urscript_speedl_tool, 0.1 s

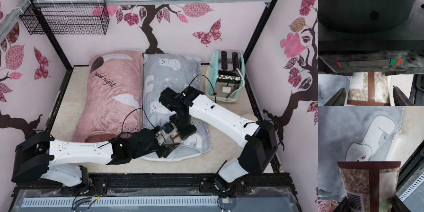R 82 710 346, 1 100 -1, 50 -1 -87, 49. L 45 708 324, 79 42 45, 50 0 -87, 66. Camera 869, -1 82 57, 100 2 0

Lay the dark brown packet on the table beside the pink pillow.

speedl(in_tool([0.000, 0.000, 0.000, 0.00, 0.00, 0.00]), a=5) # right
rq_move(231) # right
speedl(in_tool([-0.023, 0.000, 0.034, 0.00, 0.08, 0.03]), a=5) # left
rq_move(73) # left
